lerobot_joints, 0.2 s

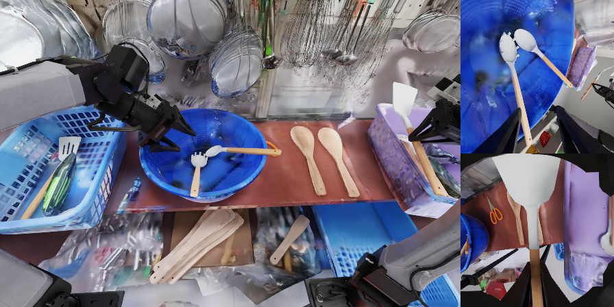R joints -45 96 100 -88 -24 -30, 272 -481 227, 37 23 -90, -18 -93 -31, 15. L joints -23 92 80 -50 36 -46, 315 75 192, 12 -68 -73, 20 -70 69, 55. Camera -69 -5 558, 67 -6 -74, -6 -100 3
{"right_j1.pos": -45.1, "right_j2.pos": 95.7, "right_j3.pos": 100.4, "right_j4.pos": -87.8, "right_j5.pos": -24.4, "right_j6.pos": -29.9, "right_grip.pos": 17, "left_j1.pos": -22.6, "left_j2.pos": 92.1, "left_j3.pos": 80.1, "left_j4.pos": -50.0, "left_j5.pos": 36.2, "left_j6.pos": -45.9, "left_grip.pos": 60}

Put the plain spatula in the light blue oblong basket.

{"right_j1.pos": -38.9, "right_j2.pos": 86.5, "right_j3.pos": 88.1, "right_j4.pos": -85.4, "right_j5.pos": -34.3, "right_j6.pos": -20.9, "right_grip.pos": 0, "left_j1.pos": -22.9, "left_j2.pos": 76.1, "left_j3.pos": 64.0, "left_j4.pos": -21.3, "left_j5.pos": 49.5, "left_j6.pos": -61.6, "left_grip.pos": 60}
